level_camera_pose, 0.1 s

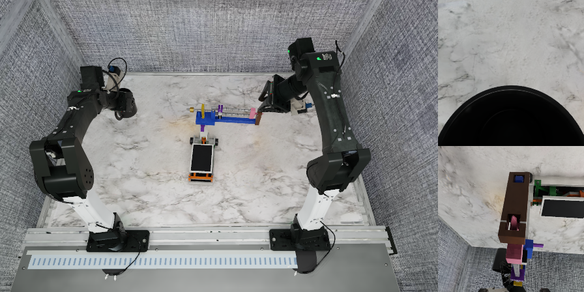R 146 643 507, -54 83 16, -12 12 -99, 35. L -347 769 620, 11 77 63, 99 -1 -17, 77. Camera 923, 2 87 48, 100 -2 0
R537661377446583516488512401035 L413692405511577563599499483077

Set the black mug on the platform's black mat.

R536661377446583516488512401034 L422684398522572566595499470036
